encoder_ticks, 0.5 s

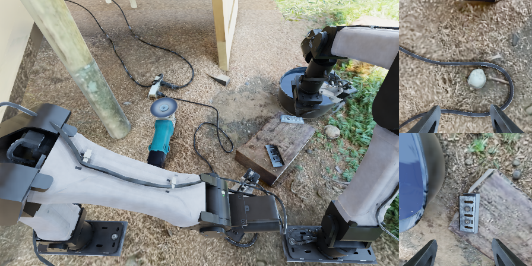R joints 0 111 91 -62 5 95, 399 -322 132, 13 -8 -99, -99 10 -14, 69. L joints -89 107 67 -35 -17 -48, 65 -73 71, 31 -24 -92, -62 -78 -1, 63. Camera -82 -4 600, 61 3 -79, 3 -100 -2
2047,3312,3084,1346,2107,3131,69,1040,3265,2814,1648,1853,1501,63

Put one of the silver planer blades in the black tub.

2047,3312,3084,1346,2107,3131,68,1035,3276,2834,1648,1840,1498,62
